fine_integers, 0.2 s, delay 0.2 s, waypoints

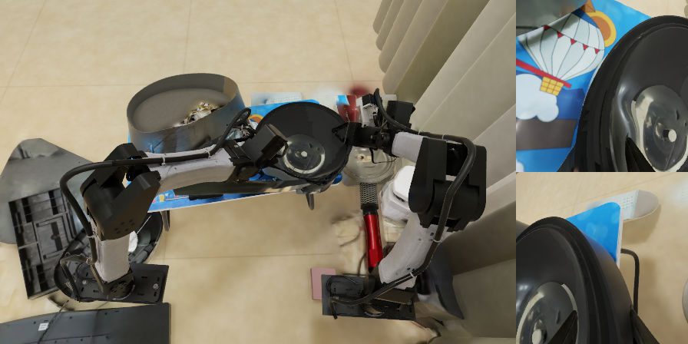R 465 -254 48, 54 59 -60, 28 -80 -53, 43. L 365 -20 64, 63 -15 -76, 26 -88 39, 36. Camera -86 -28 824, 46 2 -89, 6 -100 1
46536,-25384,4837,-23572,-1188,-8460,4253,36503,-2030,6378,26473,5511,9017,3597

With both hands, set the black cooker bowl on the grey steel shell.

46947,-25560,7837,-23335,-1209,-8946,0,37136,-2595,9578,26113,5262,9598,37
